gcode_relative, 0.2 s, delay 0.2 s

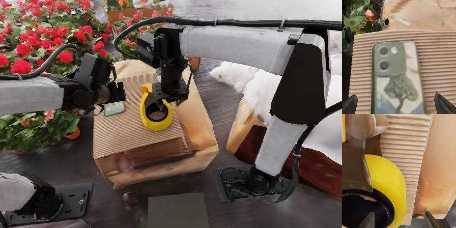R 251 -53 373, 4 -1 -100, 23 -97 2, 53. L 343 163 344, 69 -2 -72, 8 -99 10, 90. Camera -77 -1 790, 57 -11 -82, -11 -99 5

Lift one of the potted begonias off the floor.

T1 G91 G1 X18.9 Y-2.1 Z14.6 A1.4 B-4.4 C0.0 S58.4
T2 G91 G1 X5.3 Y27.1 Z-5.0 A0.5 B-0.5 C0.4 S91.8
